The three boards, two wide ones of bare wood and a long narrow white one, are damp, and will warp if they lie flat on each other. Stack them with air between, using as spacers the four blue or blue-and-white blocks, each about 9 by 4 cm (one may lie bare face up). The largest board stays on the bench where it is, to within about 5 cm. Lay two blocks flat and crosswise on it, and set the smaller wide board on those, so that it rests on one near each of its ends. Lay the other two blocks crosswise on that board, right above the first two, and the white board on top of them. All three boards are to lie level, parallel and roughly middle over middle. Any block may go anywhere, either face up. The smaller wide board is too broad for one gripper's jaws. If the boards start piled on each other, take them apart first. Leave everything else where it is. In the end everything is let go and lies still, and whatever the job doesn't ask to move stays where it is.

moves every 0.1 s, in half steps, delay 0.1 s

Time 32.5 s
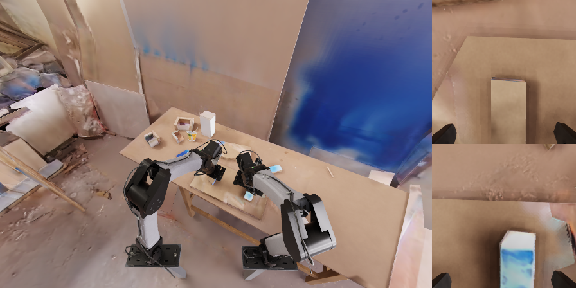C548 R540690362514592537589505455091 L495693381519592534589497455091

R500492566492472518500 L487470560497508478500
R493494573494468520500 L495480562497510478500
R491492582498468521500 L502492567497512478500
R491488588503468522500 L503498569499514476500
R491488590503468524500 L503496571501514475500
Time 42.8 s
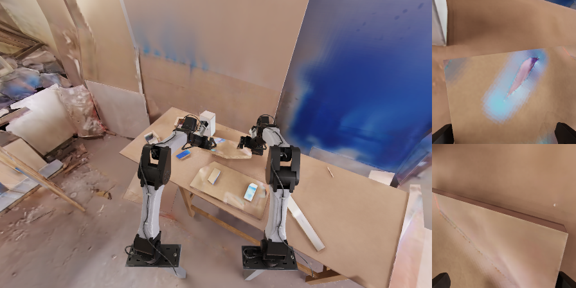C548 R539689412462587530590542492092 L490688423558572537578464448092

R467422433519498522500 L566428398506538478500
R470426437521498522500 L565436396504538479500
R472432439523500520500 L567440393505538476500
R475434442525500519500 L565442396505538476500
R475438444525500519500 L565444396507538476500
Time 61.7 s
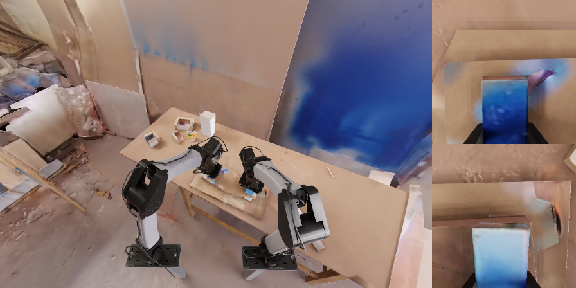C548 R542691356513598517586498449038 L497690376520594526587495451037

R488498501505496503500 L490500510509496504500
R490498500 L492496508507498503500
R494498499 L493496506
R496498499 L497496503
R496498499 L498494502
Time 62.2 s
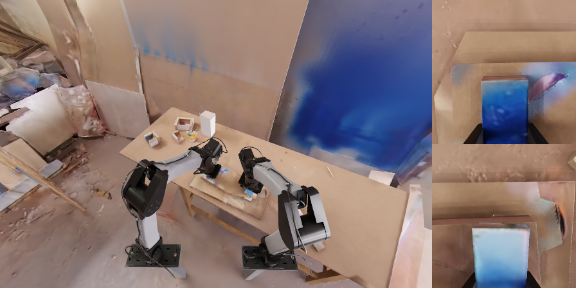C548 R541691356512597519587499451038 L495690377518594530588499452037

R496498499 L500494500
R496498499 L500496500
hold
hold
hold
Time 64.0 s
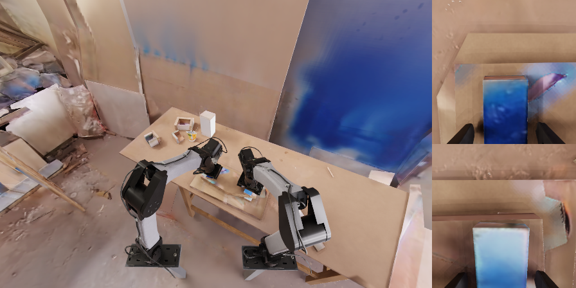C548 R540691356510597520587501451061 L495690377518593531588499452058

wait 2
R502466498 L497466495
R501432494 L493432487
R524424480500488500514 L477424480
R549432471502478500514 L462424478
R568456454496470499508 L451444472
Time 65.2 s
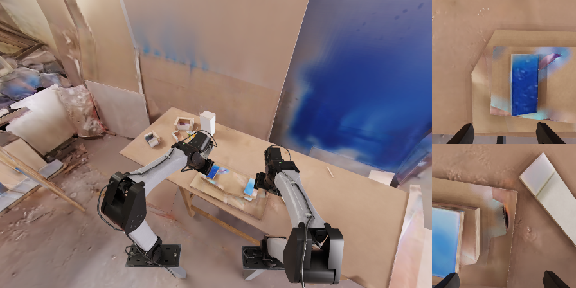C548 R558678348509596525595499468076 L485674374519592535589499454058

R560514456495444505500 L434492459491506504500
R560520458495444507500 L434492461491506504500
R559524461497442507500 L434496459489506505500
R556524465500442508500 L436496459489506505500
R553532470500442508500 L455502465489506505500
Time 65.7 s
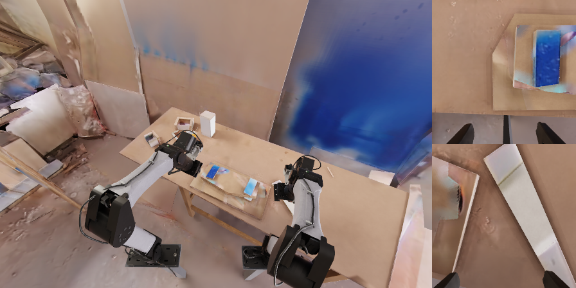C548 R575680338506597523599497489076 L472670370519591536589500454058

R550542475500442508500 L475506471489506505500
R545548480500444510500 L491510475488506503500
R531536491504454509500 L493512479488504503500
R522536506510460506500 L494512481490504502500
R513536512511466506500 L492512481490504502500
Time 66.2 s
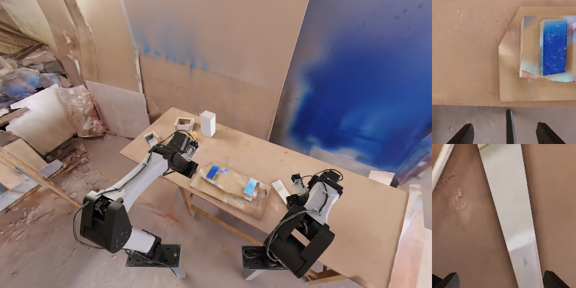C548 R586687331498598519599500514076 L469669368518592535588500453058

R511540512510472506500 L492510483490502502500
R510538510508478507500 L494506489494500501500
R509532512508482507500 L497504495
R506528511508486507500
R504526509508488508500
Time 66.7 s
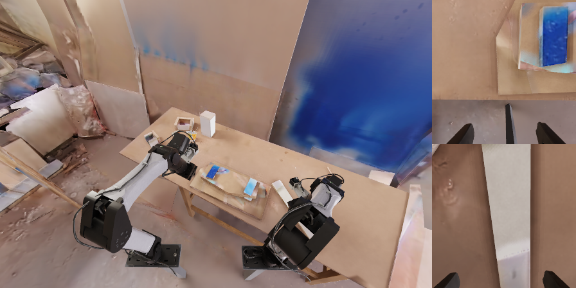C548 R589692331496598519596498529076 L468671365518593531588499452058

R504526507508488508500
R504526507508490508500
R502524508506490509500
R498518509506494511500
R496514509506496511500
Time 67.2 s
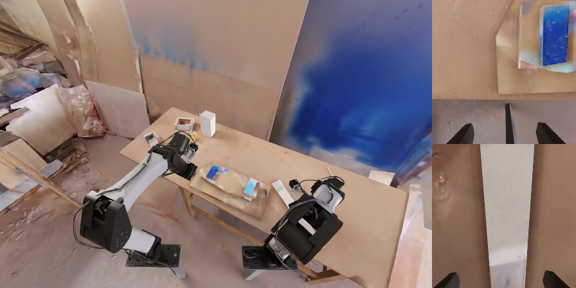C548 R590696331495598519594498534076 L468671365518593531588499452058

R495510507506498511500
R495508507506500511500
R495508505506500511500
R493508506506500511500
R495506505506500507500
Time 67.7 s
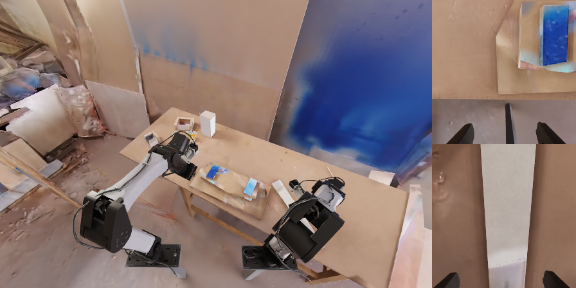C548 R590697331493598520594499535076 L468671365518593531588499452058

R495504505505498505500
R497502503
R496504501
hold
hold
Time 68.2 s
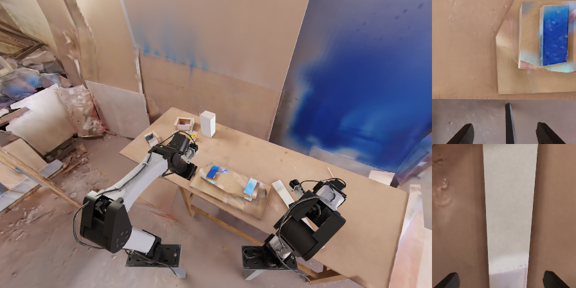C548 R590697332490597523593501536076 L468671365518593531588499452058

hold
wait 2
R503514503
R503526505
R506534507
R506522507
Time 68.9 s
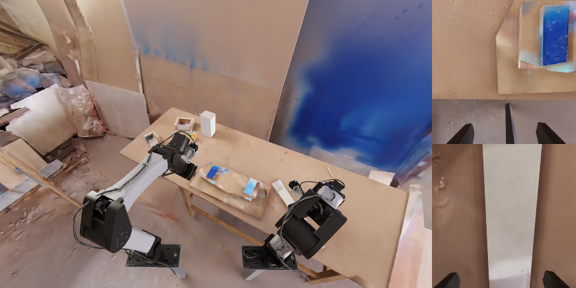C548 R590700332489597522593502536076 L468671365518593531588499452058

R510516510
R510512510501502496500
R508516508
R506518507
R504518507
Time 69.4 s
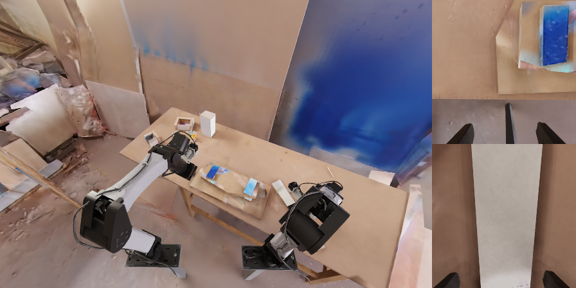C548 R591704333490597522593502536076 L468671365518593531588499452058

R504518509
R504512507
R504506507
R501502506
R499500504
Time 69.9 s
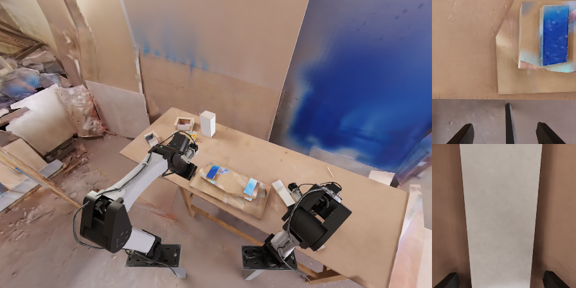C548 R591706334490597523593501536076 L468671365518593531588499452058

hold
hold
hold
hold
hold
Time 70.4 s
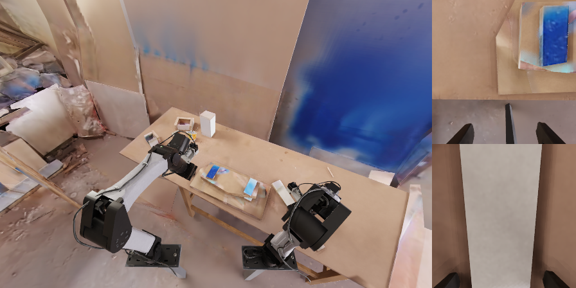C548 R591706334490597523594501535076 L468671365518593531588499452058

hold
hold
R502500498498500498495
R502500498498500498495
R502500500498500498492
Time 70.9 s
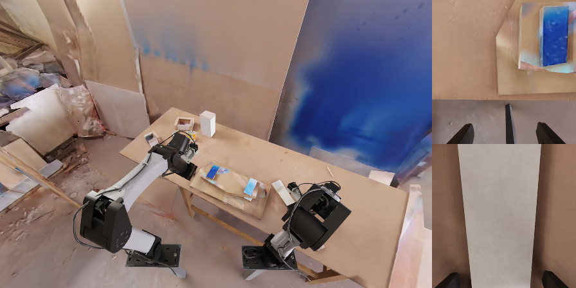C548 R591706334491597522594501535073 L468671365518593531588499452058

R502500500500500500492
R500500500500500500492
R500500500500500500492
R500500500500500500492
R500500500500500500492
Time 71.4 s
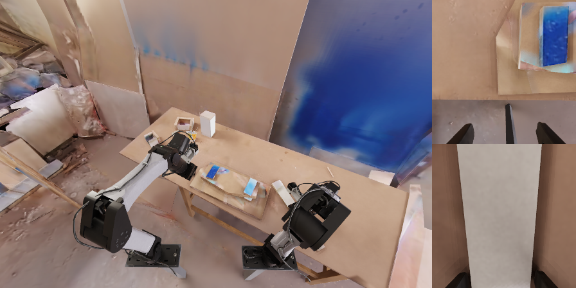C548 R591706334491597522594501535059 L468671365518593531588499452058

R500500500500500500492
R500500500500500500492
R500500500500500500492
R500500500500500500492
R500500500500500500492
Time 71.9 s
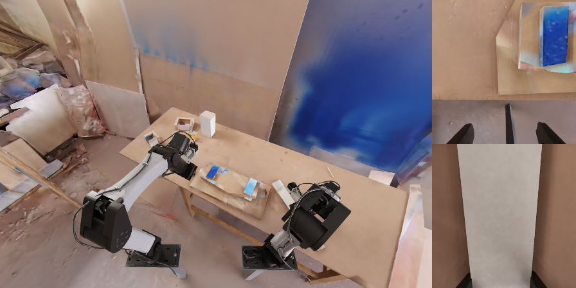C548 R591706334491597522594501535046 L468671365518593531588499452058

R500500500500500500495
R500500500500500500495
R500474500500500500506
R500448500
R483406508500490500500
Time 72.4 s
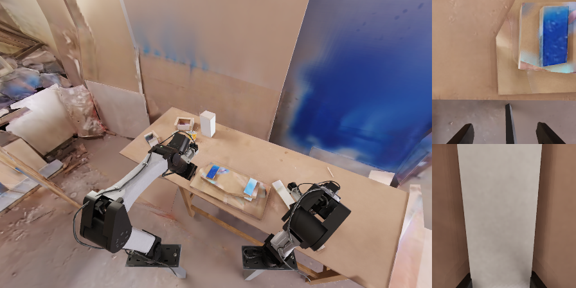C548 R591706334491597521594501535046 L468671365518593531588499452058

R467368517502480500500
R431364531504470499500
R398382530500468502500
R384418521495472507500
R395440515493480508500
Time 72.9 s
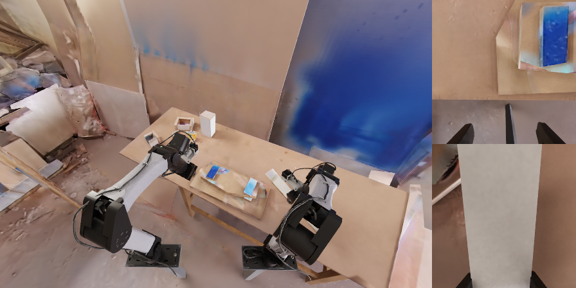C548 R582687342490597522586497551046 L468671365518593531588499452058

R413448515495486505500
R443456512498494502500
R445456518502494500500
R440458523504492499500
R425456531506488499500
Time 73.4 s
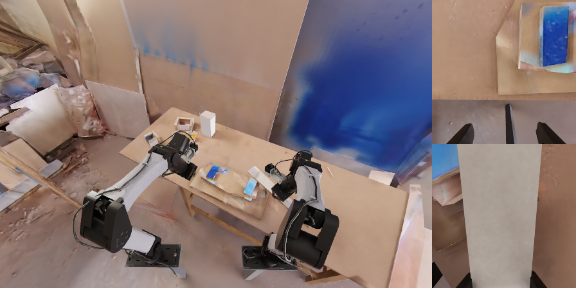C548 R565682345484597515579503562046 L468671365518593531588499452058

R444460525506492499500
R446464526506494499500
R443468529504492499500
R428468534504488499500
R445474528502492500500
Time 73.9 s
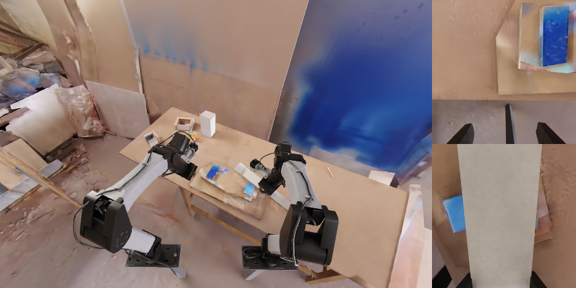C548 R551679351483597515571502571046 L468671365518593531588499452058

R445480530502494500500
R442482533504492499500
R427482541504486499500
R443480537506490501500
R444482543508492500500
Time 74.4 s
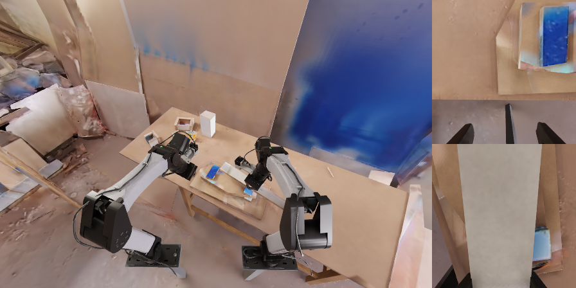C548 R537678355482598510562504578046 L468671365518593531588499452058

R438486546508492500500
R423488552509486502500
R439488548511490502500
R447494546511490504500
R453500545511492504500
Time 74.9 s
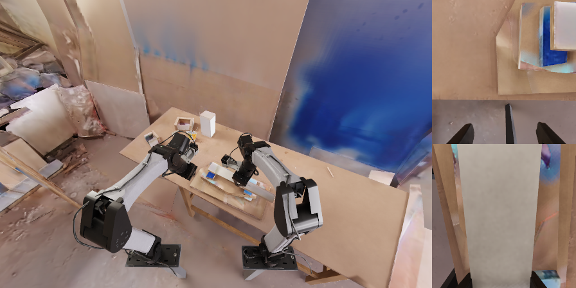C548 R525680359481598506554505584046 L468671365518593531588499452058

R451504546511490504500
R452504543511490504500
R460498540513492503500
R467490538513494503500
R477492534513498503500
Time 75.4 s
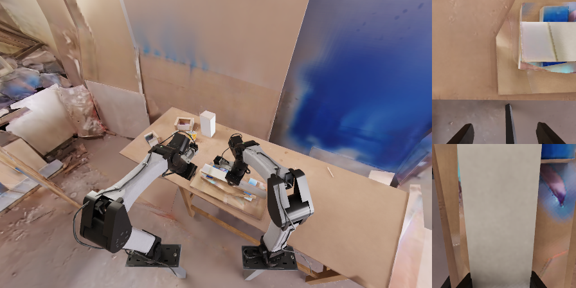C548 R517684362481598505548505587046 L468671365518593531588499452058

R486494530511500504500
R491498526511500504500
R493504524509500502500
R494510520509500502500
R495514515506500501500
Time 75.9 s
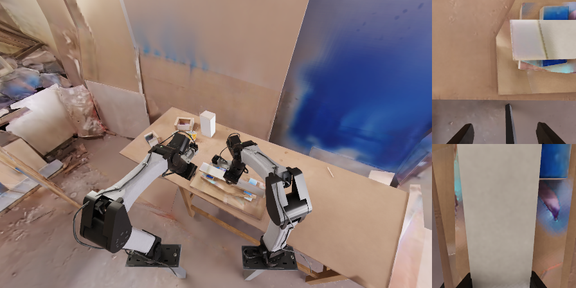C548 R515685365480598507548503588046 L468671365518593531588499452058

R496510511
R496504511
R496502509
R498502509
R497502507
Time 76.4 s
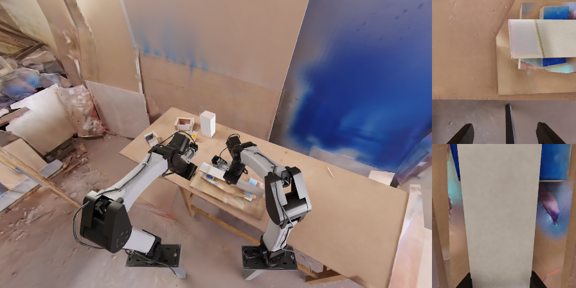C548 R515687365480598508548502588046 L468671365518593531588499452058

R497502507
R497502507
R499500504
hold
hold
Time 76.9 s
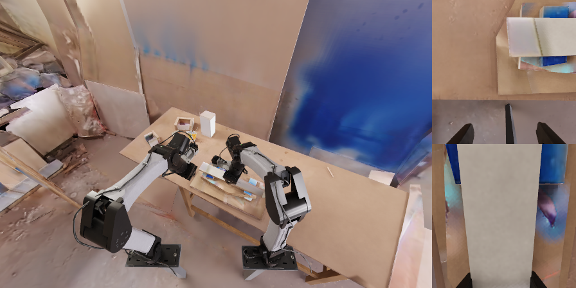C548 R515687366480597510548501588046 L468671365518593531588499452058

hold
hold
R500500500500500500525
R500500500500500500525
R500500500500500500515
hold
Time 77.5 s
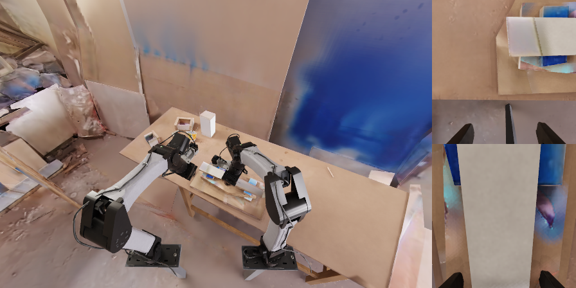C548 R515687366480597510548501588069 L468671365518593531588499452058

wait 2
R503466497
R507432494
R513396493
R520372489
R523400483
R522434477
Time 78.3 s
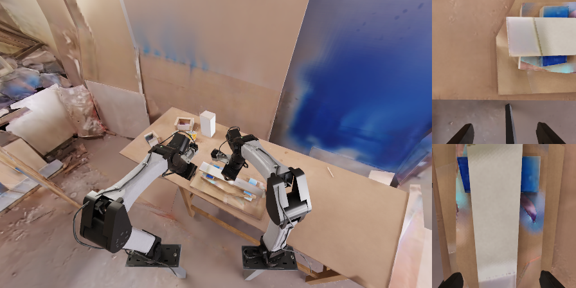C548 R514676368479597512548500588070 L468671365518593531588499452059

R519466475
R517476482
R512474491
R509474496
R506476501
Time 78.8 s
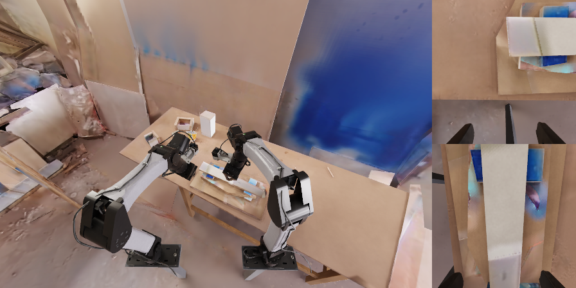C548 R516672365481598508548502588070 L468671365518593531588499452059

R502484502
R500496502
hold
R498504500
R498504500
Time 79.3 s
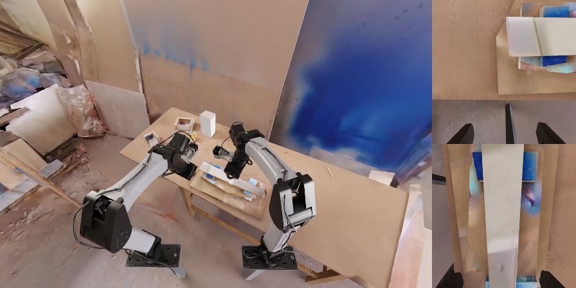C548 R517669365480597511547500588070 L468671365518593531588499452059

R498504500
R498504500
R498504500
R498504500
R498504500
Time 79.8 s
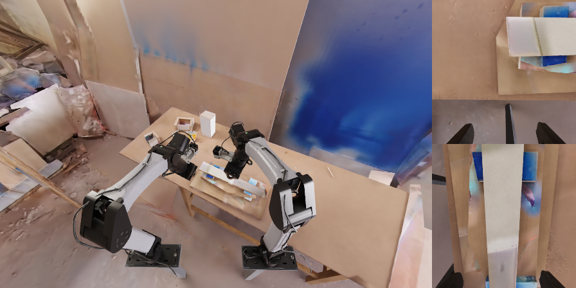C548 R517669365480597511547500588070 L468671365518593531588499452059

R498504500
R498502500
hold
hold
hold
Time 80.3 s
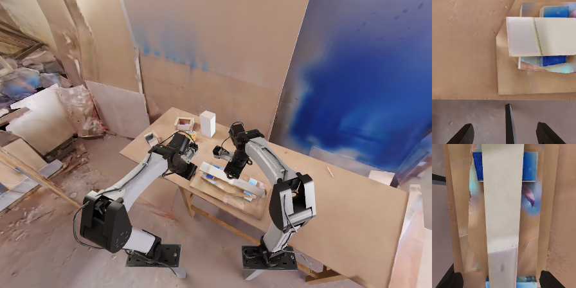C548 R517669365480597511547500588070 L468671365518593531588499452059

hold
hold
hold
hold
hold
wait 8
done
